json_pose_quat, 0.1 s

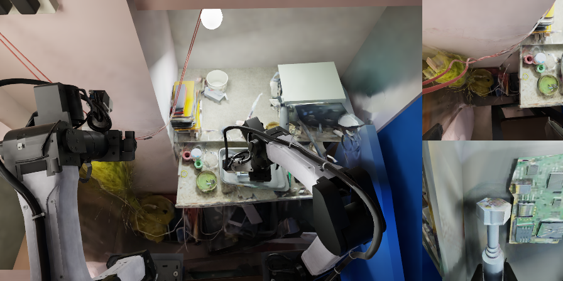R 292 -114 8, 2 0 -100, 100 -4 2, 16. L 272 265 273, 47 -3 -88, -2 -100 2, 92. Camera 6 26 784, 48 1 -88, -1 -100 -2
{"right": {"position": [0.292, -0.114, 0.008], "rotation": [0.007, 0.723, 0.691, 0.005], "gripper": 0.016}, "left": {"position": [0.272, 0.265, 0.273], "rotation": [0.013, 0.970, -0.008, 0.241], "gripper": 0.092}}

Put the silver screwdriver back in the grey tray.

{"right": {"position": [0.289, -0.111, -0.002], "rotation": [-0.005, 0.726, 0.688, -0.013], "gripper": 0.001}, "left": {"rotation": [0.013, 0.970, -0.008, 0.242]}}
